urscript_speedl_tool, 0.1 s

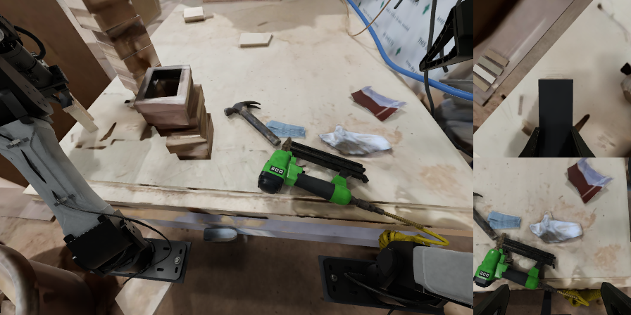R 335 156 270, 4 89 45, 99 1 -11, 92. L -568 335 479, -20 94 26, 80 0 61, 29. Camera 460, -4 82 57, 100 5 0

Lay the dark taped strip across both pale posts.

speedl(in_tool([0.000, 0.000, 0.000, 0.00, 0.00, 0.00]), a=5) # right
rq_move(0) # right
speedl(in_tool([-0.006, 0.001, 0.008, 0.00, 0.00, 0.00]), a=5) # left
rq_move(206) # left
